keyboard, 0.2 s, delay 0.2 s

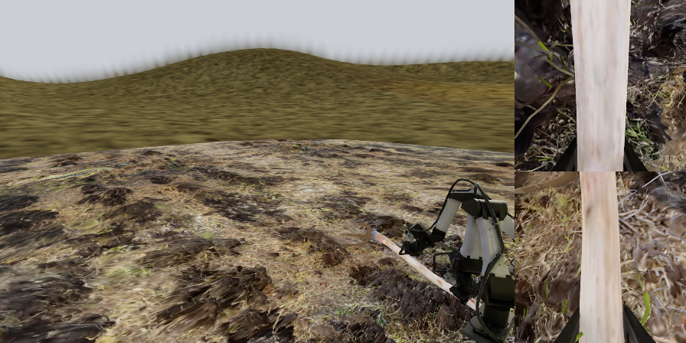R 834 802 1551, -33 72 61, 94 29 17, 35. L 899 797 1126, 42 86 30, 85 -49 19, 36. Camera 876, 0 20 98, 100 0 0

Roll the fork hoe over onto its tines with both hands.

R> d5 r4 w4 i1 q3 l2 x35 L> d27 r1 w12 i1 q3 l2 x4
